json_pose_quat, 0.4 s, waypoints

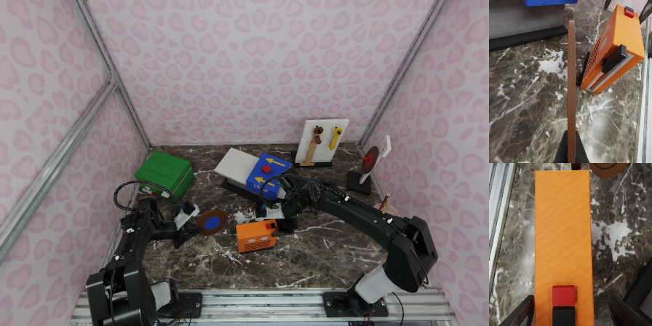R 223 -36 144, -7 48 -87, 99 16 1, 72. L 212 221 121, 25 -80 -55, -86 -44 25, 3. Camera -111 64 887, 64 -1 -77, -1 -100 0
{"right": {"position": [0.223, -0.036, 0.144], "rotation": [0.190, -0.628, -0.736, -0.167], "gripper": 0.072}, "left": {"position": [0.212, 0.221, 0.121], "rotation": [0.334, 0.780, -0.411, 0.334], "gripper": 0.003}}

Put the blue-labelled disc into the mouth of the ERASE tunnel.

{"right": {"position": [0.217, -0.044, 0.164], "rotation": [0.198, -0.621, -0.740, -0.169]}, "left": {"position": [0.252, 0.171, 0.155], "rotation": [0.434, 0.806, -0.236, 0.326], "gripper": 0.000}}
